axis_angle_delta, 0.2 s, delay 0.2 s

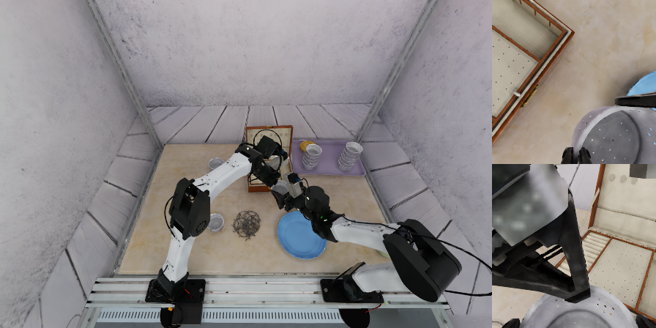R 335 -82 165, 78 55 -28, 58 -82 0, 77. L 366 -59 165, 16 -49 -86, -78 -59 20, 5. Camera -121 50 851, 65 1 -76, 0 -100 -1

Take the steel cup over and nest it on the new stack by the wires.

right position: 0.0 0.0 0.1; gripper: 9.2
left position: -0.2 0.1 0.1; rotation: 0.12 -0.21 -0.97 1.4; gripper: 0.0
